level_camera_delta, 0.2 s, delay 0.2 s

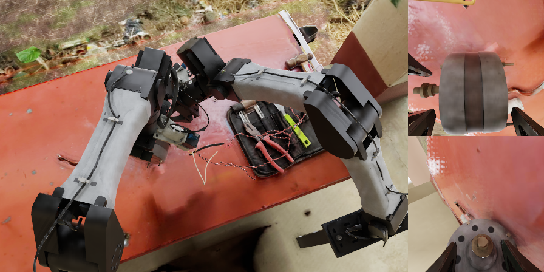R -114 759 354, -80 56 -22, 59 79 -14, 56. L -131 714 275, -14 99 4, -28 0 -96, 91. Camera 826, 0 93 36, 100 0 0

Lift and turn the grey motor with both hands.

R494508504500502498457 L498515500502498499501
